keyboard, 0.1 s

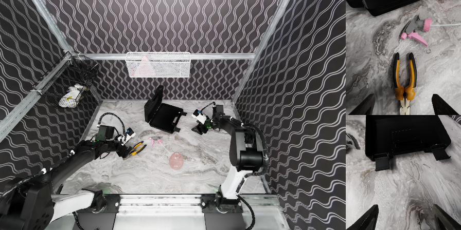R 154 714 484, -62 69 37, 53 2 85, 74. L -252 708 336, 45 80 40, 69 -2 -73, 79. Camera 799, 0 78 63, 100 0 0

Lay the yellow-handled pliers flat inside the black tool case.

L> f3
